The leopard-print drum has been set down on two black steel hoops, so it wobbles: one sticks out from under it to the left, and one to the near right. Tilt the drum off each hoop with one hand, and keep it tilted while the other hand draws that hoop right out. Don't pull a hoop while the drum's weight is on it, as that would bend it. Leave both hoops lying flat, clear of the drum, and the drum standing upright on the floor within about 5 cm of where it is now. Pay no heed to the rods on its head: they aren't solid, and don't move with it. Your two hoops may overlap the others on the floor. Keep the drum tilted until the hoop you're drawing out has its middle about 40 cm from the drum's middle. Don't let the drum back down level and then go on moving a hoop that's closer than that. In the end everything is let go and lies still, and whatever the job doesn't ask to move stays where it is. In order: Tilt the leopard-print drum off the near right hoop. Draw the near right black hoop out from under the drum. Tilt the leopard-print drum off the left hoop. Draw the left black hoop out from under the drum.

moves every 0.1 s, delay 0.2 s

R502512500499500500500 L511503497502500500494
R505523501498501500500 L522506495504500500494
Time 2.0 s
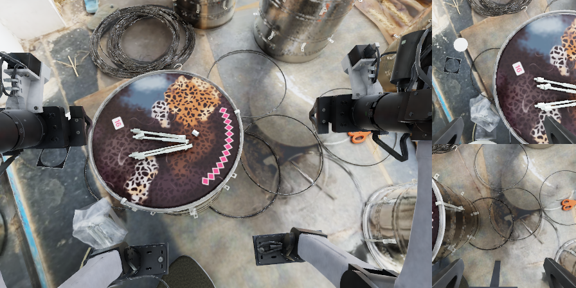C569 R570608308497588548600499508092 L432607299496587549600500507092

R510547501495501500492 L543510489510500500484
R514558503497502499492 L558507485516499501487
R516564505498502499490 L565505484521497501481
R517564509500501498494 L563503488523493500487
R518562513501501498491 L558505493523489498480
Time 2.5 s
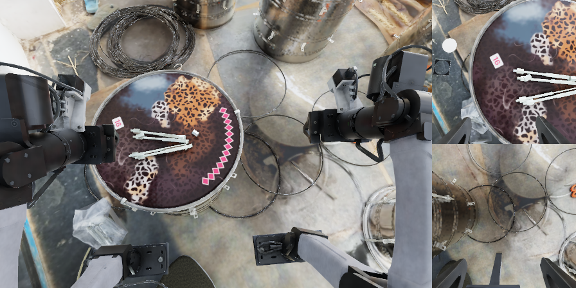C569 R573631306497594534600502505082 L453615292501585553600501496068

R519564514501501498493 L556507496523487497487
R519567515500500498491 L555506496524485496481
R520572516499500498494 L555504496525484495487
R519573515498500497491 L556504497526484494480
R519573516498501497494 L556505497526484494487
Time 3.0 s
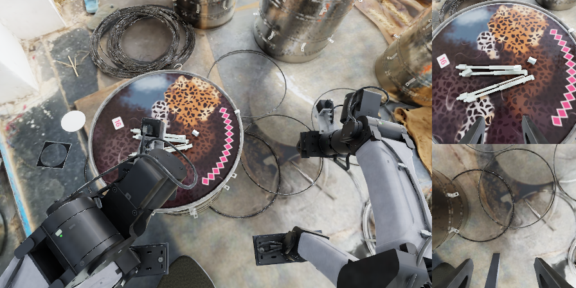C569 R578661306497597525600503502068 L483622284504572569599504490037

R519573515498501497491 L558507496525486494480
R519574514498502497494 L560507495525488494487
R518575513499501496493 L554513496525490492482
R516576512500501496500 L553519497525492491488
R514576511503500496500 L533532502520491491500
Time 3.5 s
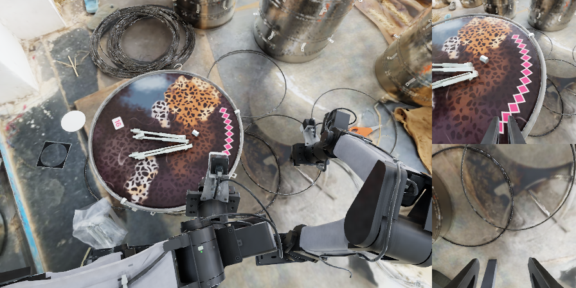C569 R583693307496599514600504499055 L510634279498555584600509497001

R514575511504500497500 L516544506514491493500
R512570511506500497500 L500545509510492494500
R511566512506499497500 L495541508508493496500
R510559514507499497500 L496527508507495496500
R509554516507499497500 L496517508506496497500
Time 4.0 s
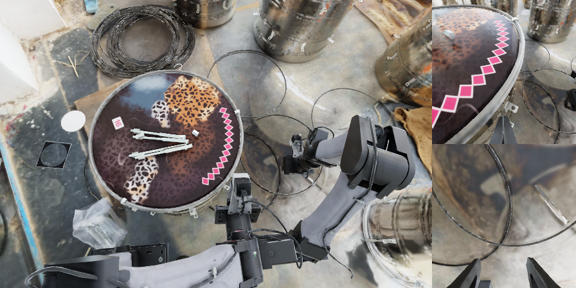C569 R585722306497599511600504498053 L519651278495545589600504504000

R510547517507499497500 L490506511506494498500
R508543515506499497500 L484500514506491500500
R507537511504499498500 L480498515506491503500
R505534507502500498500 L477497514506492507500
R504528504 L474493512506494510500
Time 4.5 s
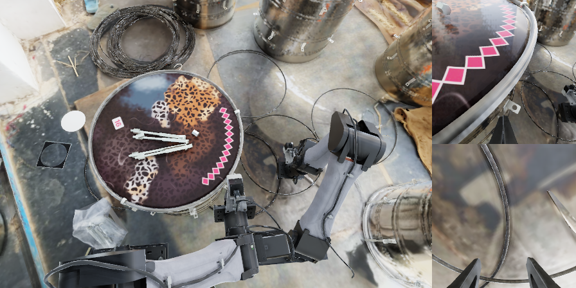C569 R586745309499599515600501499053 L518659281491544589599496511000

R503524501 L470491511506495513500
R501518499 L466488511506495515500
R501514498 L460485514506494518500
R500509498 L452480518507493519500
R500506498 L444474521508493521500
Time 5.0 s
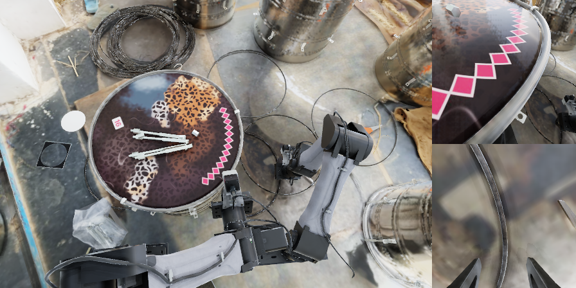C569 R587753310500599517600501499053 L516658283489543590599496514000

R500505496 L440470524508492521500
R500505496 L438468526509491522500
R499505495 L440467527510490521500
R499505495 L442468527510489520500
R499505495 L444469526510489518500
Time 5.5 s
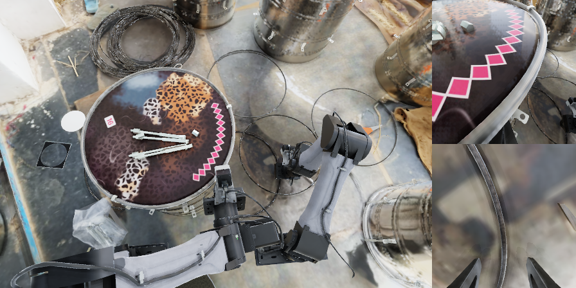C569 R587753311500598518600500499053 L510654285489543590599498513000

R499505495 L445469525510489517500
R499505495 L446471522510489516500
R499505495 L447472520509489516500
R499504496 L451475517509489516500
R500502497 L455478514508489516500
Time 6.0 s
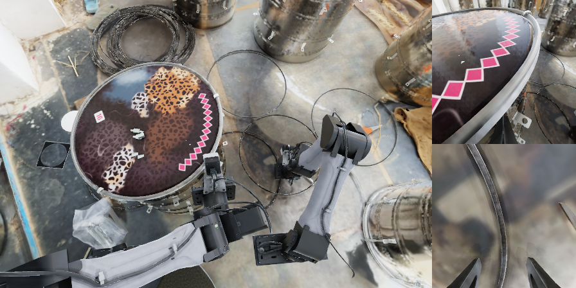C569 R587754310500599517600500499053 L503647291486541590599500515000

R500501498 L459481511508490515500
R500501498 L460482511509489515500
R500501498 L460482511509489514500
R500501498 L459482511510488514500
R500501497 L459482511510488513500
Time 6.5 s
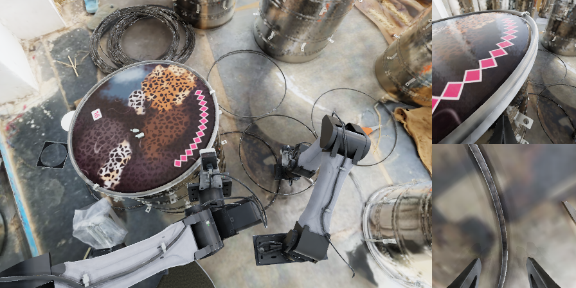C569 R587754310500599517600501499053 L502646292486542590599502514000

R500501497 L459482511510487513500
R500501497 L459482511510487513500
R500501497 L459482511510487513500
R500501497 L459482510510487513500
R500500497 L459482511510487513500
R500500498 L459482511510487513500
R500500498 L459482511510487513500
L459482510510487513500
L459482511510487513500
L459482511510487513500
L459482511510487513500
R500503499500501500500 L459482510510487513500
R499506499500503500500 L459482511510487513500
R499508499500504500500 L459482511510487513500
R499508500500504500500 L459482511510487513500
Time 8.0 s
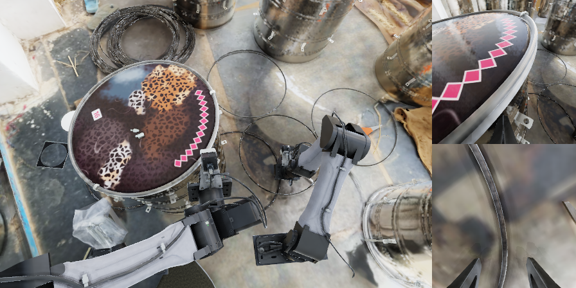C569 R587755310500599516600501499053 L502646292487541590599503513000

R500508503501505500500 L459482511510487513500
R500505506502505500500 L459482511510487513500
R500506506502504500500 L459482511510487513500
R500500500500500500500 L459482511510487513500
L459482511510487513500
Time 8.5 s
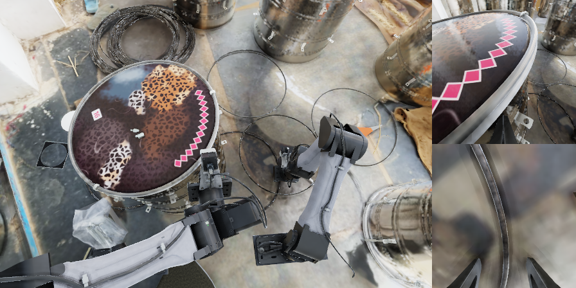C569 R587757308499599515600501496053 L502646292487541590599503513000

R500499500 L459482511510487513500
R499498500 L459482511510487513500
R499497500 L459482511510487513500
R499496500 L459482511510487513500
R499496500 L459482511510487513500
R499495500 L459482511510487513500
R499494500 L459482511510487513500
R499493500 L459482511510487513500
R500492502 L459482510510487513500
R500493502501500500460 L459482510510487513500
R500493502501501500460 L459482511510487513500
R500492503501501500467 L459482511510487513500
R500492504501500500487 L459482510510487513500
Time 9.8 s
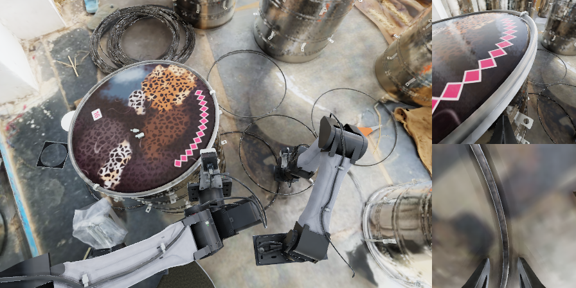C569 R586757308499599514600501496014 L502646292487541590599503513000

R499492504502500500493 L459482511510487513500
R499492504502500500493 L459482511510487513500
R499492504502500500493 L459482510510487513500
R499487504 L459482511510487513500
R499481504 L459482511510487513500
R511479505 L459482511510487513500
R523478509 L459482510510487513500
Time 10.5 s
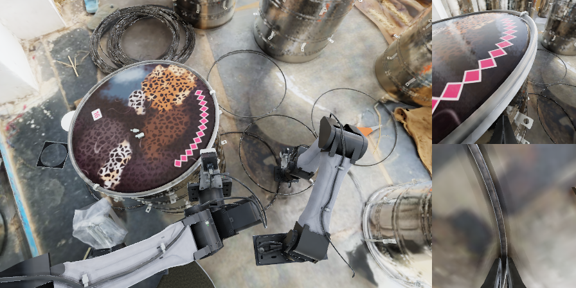C569 R587757306501599513600500495008 L502646292487541590599503513000

R536482510 L459482510510487513500
R542485509 L459482511510487513500
R545487512502498501493 L459482511510487513500
R545487513502498501493 L459482511510487513500
R545488512502497502493 L459482511510487513500
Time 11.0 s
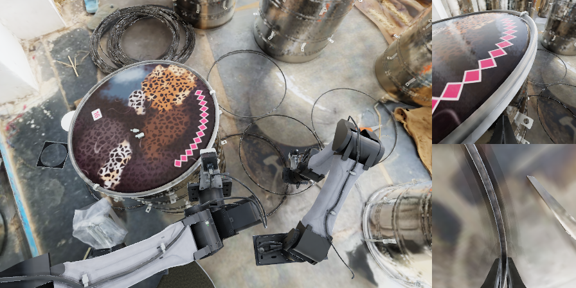C569 R599755305502599513600499493008 L502646292487541590599503513000

R544489511502497502493 L459482510510487513500
R543490509502497502493 L459482511510487513500
R542491507502497502493 L459482511510487513500
R539494505501497503493 L459482510510487513500
R537497504501497504493 L459482511510487513500
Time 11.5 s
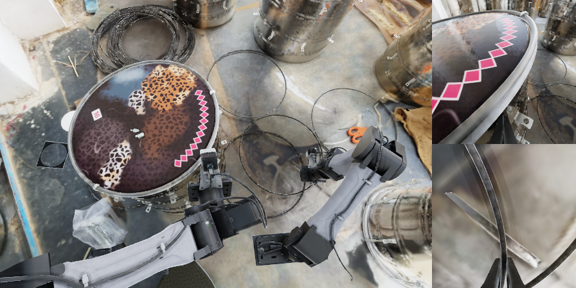C569 R619753307503599514600498493008 L502646292487541590599503513000

R531501502500497504493 L459482511510487513500
R523505499500497505493 L459482511510487513500
R515506498500497505493 L459482510510487513500
R510505499500497505493 L459482511510487513500
R508503501500497505493 L459482511510487513500
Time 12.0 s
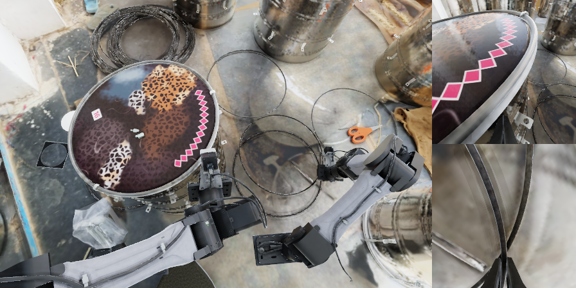C569 R635753308504599514600497493008 L502646292487541590599503513000

R507502503501497504493 L459482511510487513500
R506502503501498504493 L459482511510487513500
R504502502501499504493 L459482510510487513500
R504502501501499504493 L459482511510487513500
R505502502501499504493 L459482511510487513500
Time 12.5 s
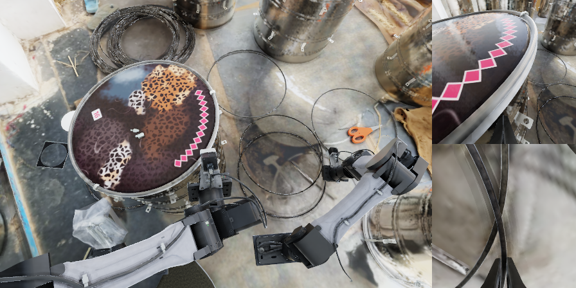C569 R639754308503599514600498495008 L502646292487541590599503513000

R505501502501499504493 L459482511510487513500
R503501502501499504493 L459482511510487513500
R500500502501499503493 L459482511510487513500
R497500502501500503493 L459482511510487513500
R496501502501500503493 L459482510510487513500
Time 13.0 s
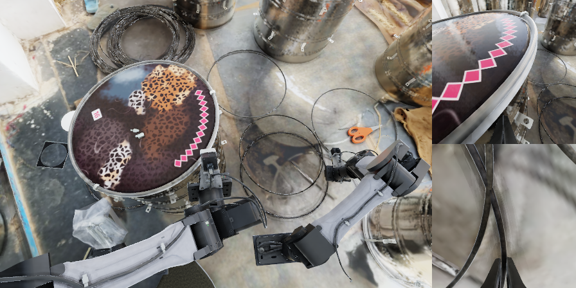C569 R642754308503599514600498495008 L502646292487541590599503513000

R496501502501500503493 L459482510510487513500
R496501502501500503493 L459482511510487513500
R496501502501500503493 L459482511510487513500
R496501502501500503493 L459482511510487513500
R496501502501500503493 L459482511510487513500
R496501502501500503493 L459482510510487513500
R496500502501500503493 L459482510510487513500
R496500502501500503493 L459482511510487513500
R496499501501500503493 L459482511510487513500
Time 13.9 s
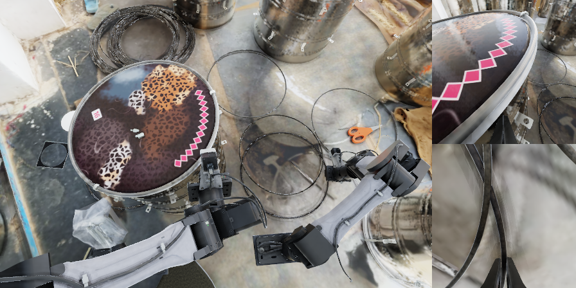C569 R642754308502599514600498495008 L502646292487541590599503513000

R496499501501500503493 L459482511510487513500
R496499501 L459482511510487513500
R496499501 L459482511510487513500
R496499501 L459482511510487513500
R496499501 L459482510510487513500
R496499501 L459482511510487513500
R496499501 L459482511510487513500
R496500501 L459482511510487513500
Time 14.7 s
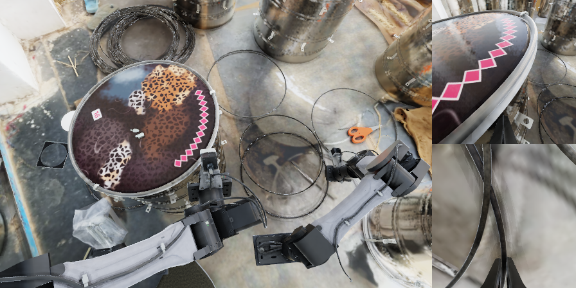C569 R642754308501599514600499495008 L502646292487541590599503513000

R496500501 L459482510510487513500
R497500501 L459482511510487513500
R498500500 L459482511510487513500
L459482511510487513500
L459482511510487513500
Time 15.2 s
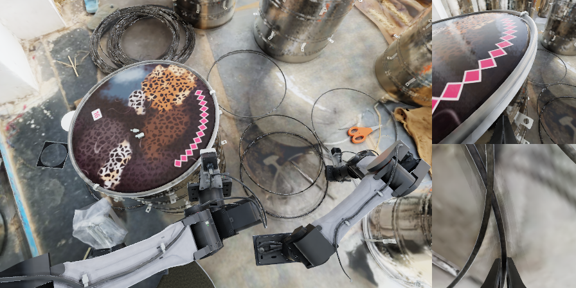C569 R642754308500599514600501495008 L502646292487541590599503513000

R498500500500500500530 L462484509510488513500
R498500500500500500530 L465487507510488513500
R500500500500500499521 L471492503509489513500
R503500499 L477498499509490514500
R504489499499500496500 L483504496508491516500
R504479498498500496500 L485507495508491517500
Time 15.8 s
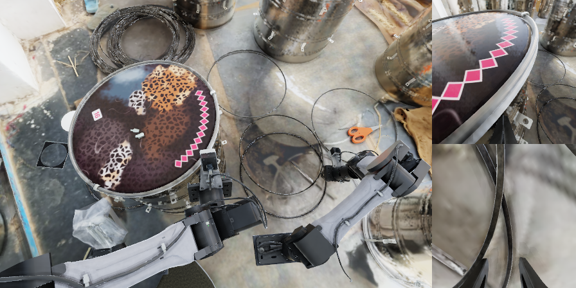C569 R640754309496599516600504496036 L503647291488542590599500513000

R497456496500500496500 L484506497508491516500
R495431499502500495500 L482504499508491514500
R493414504508499492496 L482505499508492514500
R492411509513499490500 L483508496507493515500
R483419506514499491494 L484509494506495516500
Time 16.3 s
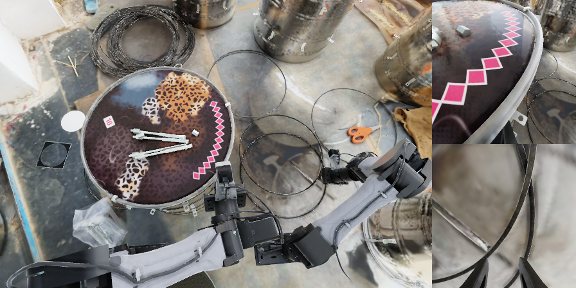C569 R632741304492599515599509496035 L513655286490543590599495513000

R477427504515499492500 L483510494505497516500
R475430505515499492494 L482508495505499516500
R475429507516498491500 L485508496504500514500
R475427509517498491494 L489507496503501511500
R473427508516499491500 L496506495502502507500
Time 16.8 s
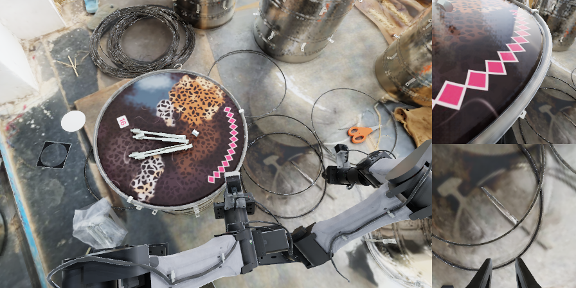C569 R618713300491595529599510498026 L518659282492542590599494512000

R470429505515499493495 L499482494502503507500
R464432500514499495500 L502459493502505506500
R461434496513499497494 L502432492502506506500
R459436493512499498500 L501410492503508504500
R458437493511499499494 L471419496499504505514
